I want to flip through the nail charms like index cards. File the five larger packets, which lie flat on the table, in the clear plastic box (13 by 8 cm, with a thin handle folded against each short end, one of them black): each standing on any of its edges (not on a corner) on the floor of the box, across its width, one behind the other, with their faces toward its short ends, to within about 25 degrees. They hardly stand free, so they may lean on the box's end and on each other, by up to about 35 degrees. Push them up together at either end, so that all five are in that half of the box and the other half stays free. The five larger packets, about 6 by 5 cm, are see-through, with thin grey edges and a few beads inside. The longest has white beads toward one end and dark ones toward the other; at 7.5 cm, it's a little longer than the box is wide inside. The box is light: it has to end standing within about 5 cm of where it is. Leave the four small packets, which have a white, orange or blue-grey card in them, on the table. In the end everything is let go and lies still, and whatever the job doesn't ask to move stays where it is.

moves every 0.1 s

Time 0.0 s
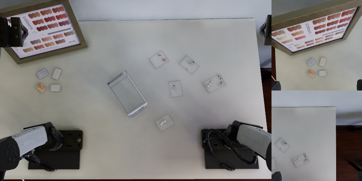C579 R590642317501590544600499500094 L413643319502590544600499497094

R497501499501493501500 L507503501501504500500
R493503498502486502500 L514507503502508500500
R481508493504472504500 L530512507505511500500
R470511488507461505500 L544512510509514500500
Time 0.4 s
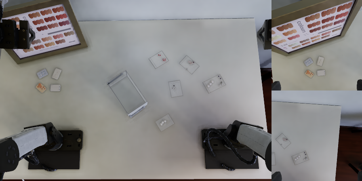C579 R589645316496590543600501508094 L416648319505591541600498493094

R458517478509453506495 L560515509511516499495
R452521471511450507495 L565517509511516498495
R448527466511450508494 L569521509510515498495
R446529466512450508500 L570523510510514498500
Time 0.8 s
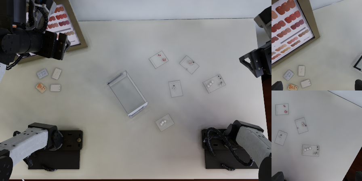C579 R577657305469588536584507554088 L442660319517590540594497466089

R444532466512451509494 L570524511510513497500
R442533466513451509500 L571523511510513496500
R439534466513451510494 L571525513510513496495
R440535467513452511500 L573529513508513496495
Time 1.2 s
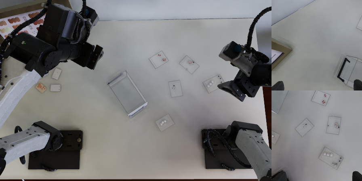C579 R561671293449583521550509586081 L465671318527588538585498447085

R440535468513452512495 L573533512507514497495
R440536468512453512500 L574532512507514496500
R442536466511453513500 L573533510507514496500
R445536465510453513500 L572534509507515496500
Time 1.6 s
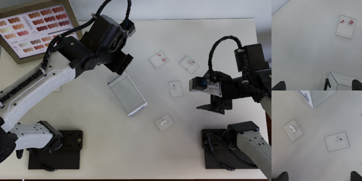C579 R545685282439579499507506600077 L485683318533588534575498433082

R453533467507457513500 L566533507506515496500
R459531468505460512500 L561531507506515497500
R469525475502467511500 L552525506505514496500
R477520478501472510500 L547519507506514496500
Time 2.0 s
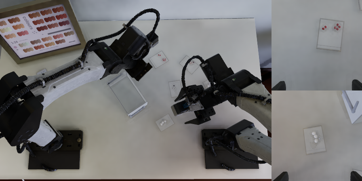C579 R533699271441575472461503592077 L501700318535589528563499422082

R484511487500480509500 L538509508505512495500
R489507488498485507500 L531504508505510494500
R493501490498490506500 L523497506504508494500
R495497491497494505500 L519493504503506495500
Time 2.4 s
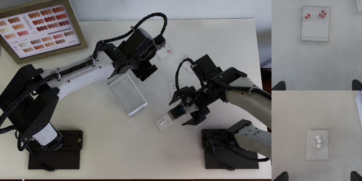C579 R531704269443575465449501586077 L506705319538588527558501418082

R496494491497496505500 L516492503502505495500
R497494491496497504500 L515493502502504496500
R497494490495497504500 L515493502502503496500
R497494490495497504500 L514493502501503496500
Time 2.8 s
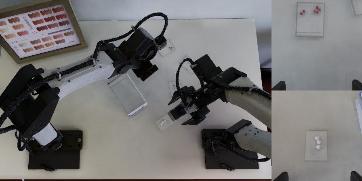C579 R530703269442573465447499585077 L508704319539588527556501417082

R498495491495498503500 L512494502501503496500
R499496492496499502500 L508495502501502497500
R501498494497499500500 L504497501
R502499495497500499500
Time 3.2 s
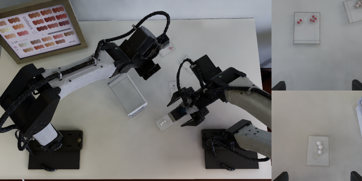C579 R530702268440571462446499584077 L510703320542586527555500416082

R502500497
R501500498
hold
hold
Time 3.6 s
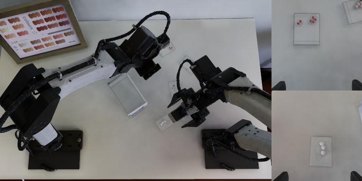C579 R530702267441571461446501584077 L510703320543586527555500416082

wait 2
L505497506
L509493513499500501500
L517491524
L517494528498500503500
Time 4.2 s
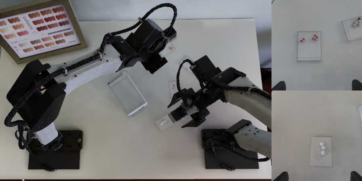C579 R530702267441571461446501584077 L516699324545584529554500416082

L510503523497500504500
L501511516496499505500
L491513507495499506500
L488511503496499505500
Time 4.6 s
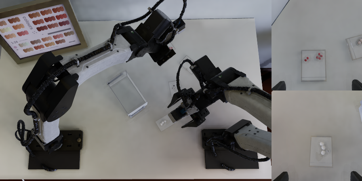C579 R530702267441571461446502584077 L523699331545584529553501415082

L487507501496499504500
L487506501497498503500
L487506501497498503500
L487505501497498503500
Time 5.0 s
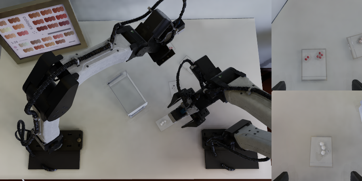C579 R530702267441571461446502584077 L522699332545585528553500415082

L489505500497498503500
L492504499498499502500
L496502497
L498502498
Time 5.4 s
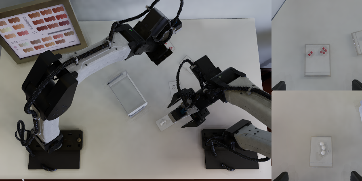C579 R530702267441571461446502584077 L520700332543586527554500416082

L499501498
L499501498
L499501498
L499501498
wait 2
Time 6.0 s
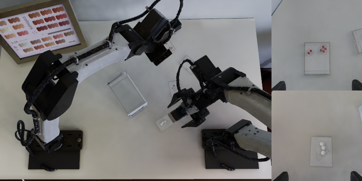C579 R530702267441571461446502584077 L519701331542587527554500416082

L500498500
L501498500
L501497500
L501497501
L501497501
R496502501499500505500 L507502505
R492504500497500509500 L513508510
R488508502496501516500 L517516513501500499500
R485510502494501521500 L521524516502499498500
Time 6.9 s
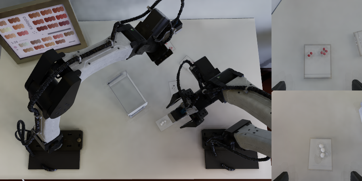C579 R529704267438567459446501584077 L520704332542587526554500416082

R488514503493503520500 L518528513
R490516503494503518500 L515525512502499498500
R492516502496502514500 L512519511502499498500
R493514501498501510500 L510517509
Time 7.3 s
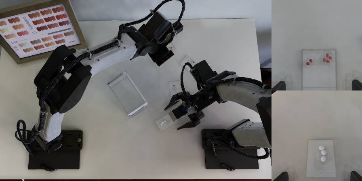C579 R527711266431557456448503585077 L522710334541587526554499416082

R494510501499501508500 L508513507
R496508499498501506500 L507511506
R498504498497501505500 L506510505
R499503498497501504500 L505510504
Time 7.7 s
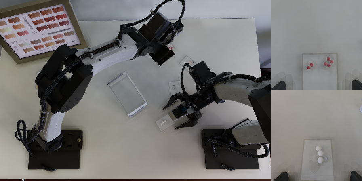C579 R526713266428554456448500586077 L523711335542586527554500416082

R501503497498501503500 L505511503
R501503497498501502500 L505511503
R501503497 L503510503
R501503498 L503505503
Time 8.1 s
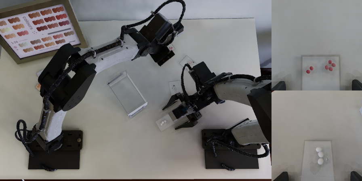C579 R526713266427553456448500586077 L523713335542586527554500416082

R502503498 L502501502
R502503499
R502502499
R502503499
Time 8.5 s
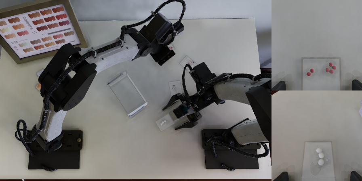C579 R526713266426551456449500586077 L524713336543586528554500416082

R502502499
R502502500
R502502499
R502502499
R502502500
R502502499
R502502499500500498460 L500501499499500501460
R502502500500500498460 L499501499499500501460
R501502500500500498477 L499501498499501501477
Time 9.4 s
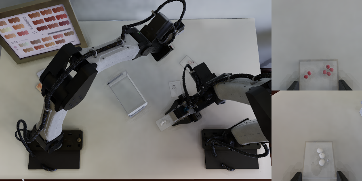C579 R526713265426550456449500586043 L524713337543586528555500417049

R501502500500500499492 L498500497499501501492
R501502500500500499493 L498500497499501501492
R501501500500500499493 L498500497499501501493
L498501497
L498500497
R499495504502500500490 L499494498500500500490
R498489507504500501504 L500487499
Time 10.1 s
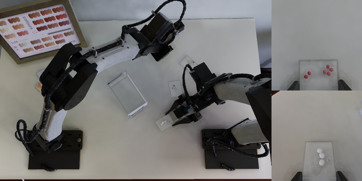C579 R526713265426550456449501586042 L524713337543586528555500417048

R495476508505499502500 L496476500
R493464510506499503500 L491466500501500498490
R488447508503499503500 L476458498501501498504
R484433502497500504500 L463450496501502498500
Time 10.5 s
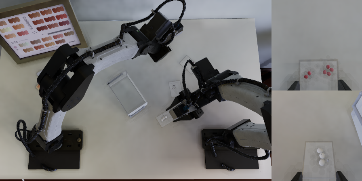C579 R526706269428557461449494586042 L521711334539588525555499416047

R476424501490509497500 L447449494502512497490
R471421500483518489500 L436455493503520496490
R470430505480533479500 L432469489503530495504
R472442512478546471500 L435480483504536495500
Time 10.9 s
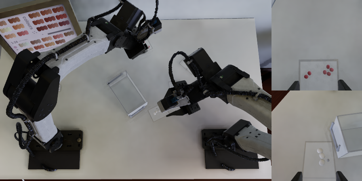C579 R518687272432566469462504592042 L500701332543589518542498409048

R475455512480550470500 L445490484504535495490
R476461512484550471500 L452494486505532494490
R476465510487548473490 L462498491505525493490
R477470509488546474490 L467501494505520493490
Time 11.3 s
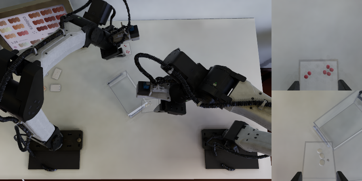C579 R510677275449585488508519598042 L483704330547588506518497402048

R479476508490545475490 L476503495505514493490
R481479506491544475504 L483506496504510494504
R480483503492542477500 L491507495503507495500
R479486502493540478500 L496506498503505495490
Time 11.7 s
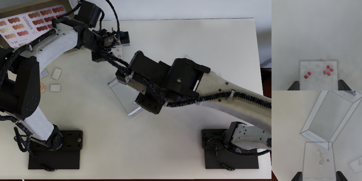C579 R502674279474597499549514586042 L477708328548588501510496401048

R479492500494536481500 L499505500503503495490
R480497499494533483500 L500505502503502495490
R484503497494528486500 L501506503503501495504
R486506495495524489500 L501507503502500495500
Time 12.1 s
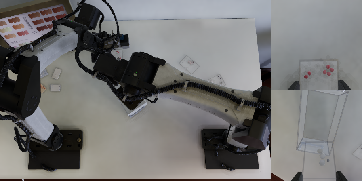C579 R496677282495600501574503567042 L477710327548588501508497400048

R491507492495518493500 L501506503502500495490
R492506490496513495500 L501505503502500495490
R493500490497509499500 L501502503502500495490
R491495490497506502500 L501501503502500495504
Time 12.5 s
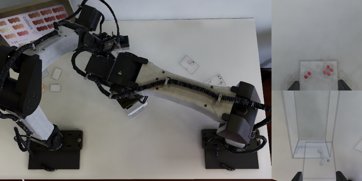C579 R496681282505600500582496558042 L477712327548588501508496400047

R491491490498504504500 L501500503502500495500
R491490490498502504500 L501500503502500495490
R490490490498501505500 L500500503502500495517
R490491490498501505500 L500500502501500495517
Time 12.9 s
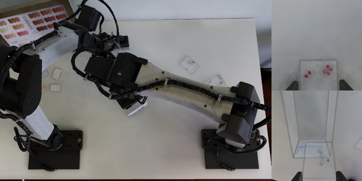C579 R495681282505600500582496556041 L477712327549587501508497400057

R491492491497501504500 L500499502501500496513
R494495493497501503500 L502498503502500497500
R496496495497501502500 L502498502
R499500495
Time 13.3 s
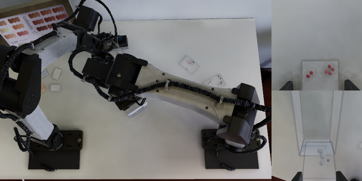C579 R494679281503600499583498556041 L477712327552586502508498400063

R500500496
R499500498
hold
hold
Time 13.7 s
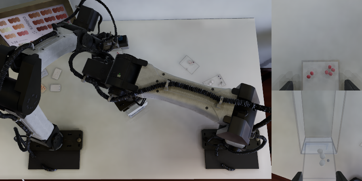C579 R494679280502600498583499555041 L477712327552585502508498400063

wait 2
L500497500
L500496501
L500488502501500500500
L501481503502499500500
R501509500498499499500 L492467501502491500500
R501518499496499498500 L483454499501482501500
R502529497491499495500 L465443495498471502505
R502539496487499493500 L448444489493462505505
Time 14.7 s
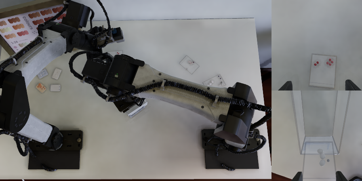C579 R494682278506600493583499556041 L473697328554583514523502403067

R501541497486499492500 L436450481487457507507
R503539499486500493500 L432454475484456508505
R504533501488501495500 L432455474485458508507
R504528501490501497500 L434451478488460507505
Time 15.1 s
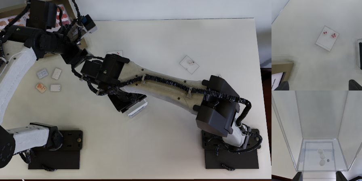C579 R494693277515597481583498556041 L453682323543587525559494420075

R504525500493500498500 L435444484491461506507
R504523499495500499500 L436441485494461506505
R505518499496500499500 L436442484494461506508
R505515499 L437443483494461505506
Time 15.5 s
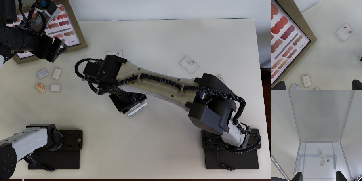C579 R495698276517596477583498556041 L434663322529588537585494448084

R504512501 L440447485495462505508
R504510501 L444451485496463505505
R503508502 L455463487496467504506
R503507502 L462471491496470504500
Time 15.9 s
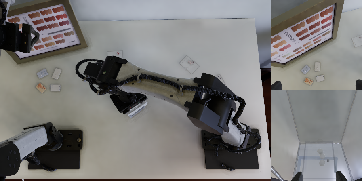C579 R495699276517596477583499555042 L419646320513588546598496479092

R503507502498500500514 L474485494495477503500
R504507502498500500512 L481492496496482503500
R503506502499500500508 L487496496496488503500
R502504502 L489496497497491504500
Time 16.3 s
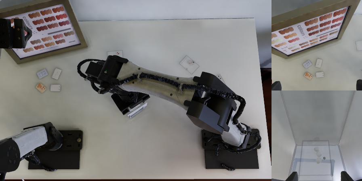C579 R496700276517595475583499555053 L416644319508589545600495492093

L490495499498493504500
L491496499499494504500
L492496499499495504500
L492496500499496504500
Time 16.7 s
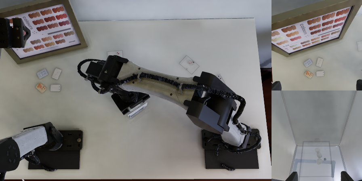C579 R496701276517595475583500556053 L415643319506590544600496495093

L494497500500497503500
L496499500
hold
hold
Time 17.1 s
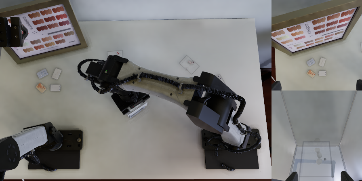C579 R496701276517595475583500556053 L413643319503590544600499497093

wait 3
R499499501
R498498502
R497496504
R496494505
R494486507502500502500
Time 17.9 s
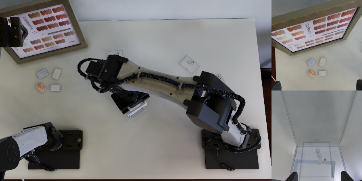C579 R496700277516596475583500555053 L413643319502590544600499497093

R494478508503500502500
R495463510511501506500
R496450511519502508500
R512447518532509513506
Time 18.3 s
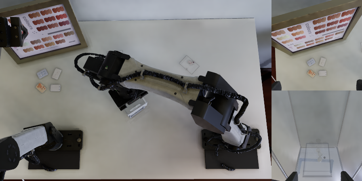C579 R494695281511598483584500554054 L413643319502590544600499497093

R524444524544516518506
R543457521548520520511
R548470523549521522508
R550488522547521522513
